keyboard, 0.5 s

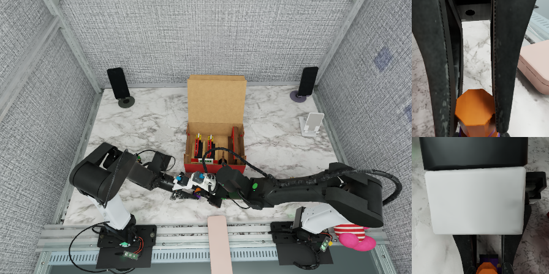R -27 778 279, -78 59 21, 26 0 97, 17. L -37 822 283, 92 30 -25, -28 6 -96, 27. Camera 856, 0 84 55, 100 0 0

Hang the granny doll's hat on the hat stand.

R> a1 r16 j1 x15 L> a4 f5 k1 q1 j1 x27
